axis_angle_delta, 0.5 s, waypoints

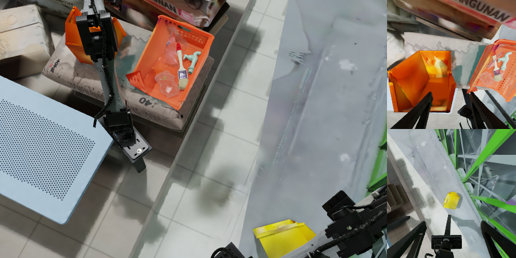R 276 -356 416, 45 0 -89, -1 -100 -1, 93. L 229 654 289, 10 3 -99, 56 -83 3, 66. Camera -127 -217 1429, 23 27 -93, 76 -64 0

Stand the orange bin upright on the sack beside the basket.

left position: -0.5 0.5 -1.6; rotation: -0.68 0.73 0.01 1.1; gripper: 6.4
